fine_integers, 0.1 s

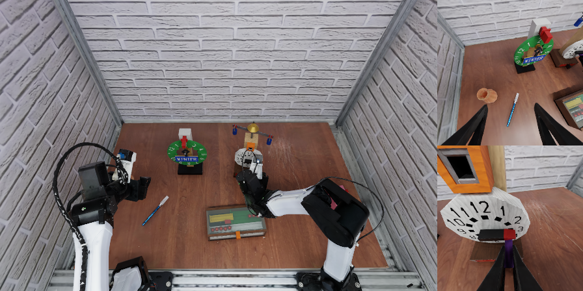R 401 -91 93, 91 -13 -39, -15 -99 -1, 11. L 272 319 239, 76 -17 -63, -21 -98 2, 73. Camera -108 50 896, 62 0 -79, 0 -100 0
40063,-9102,9282,25515,-2012,16984,1117,27241,31940,23944,27324,-2740,13009,7255

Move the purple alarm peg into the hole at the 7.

39716,-9251,9272,25409,-1920,16978,584,27224,31915,23920,27322,-2752,13001,7232
